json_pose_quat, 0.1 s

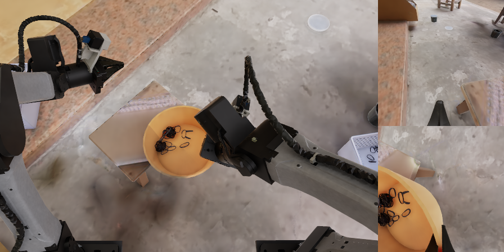R 236 -64 226, 37 17 -92, -26 -93 -27, 3. L 473 185 221, 51 -78 -37, -83 -56 4, 0. Camera 0 -1 862, 42 0 -91, 0 -100 0
{"right": {"position": [0.236, -0.064, 0.226], "rotation": [0.114, -0.967, 0.153, -0.171], "gripper": 0.003}, "left": {"position": [0.473, 0.185, 0.221], "rotation": [0.277, 0.736, -0.378, 0.489], "gripper": 0.000}}

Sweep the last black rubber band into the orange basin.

{"right": {"position": [0.251, -0.043, 0.229], "rotation": [0.109, -0.962, 0.172, -0.182], "gripper": 0.000}, "left": {"position": [0.473, 0.185, 0.220]}}
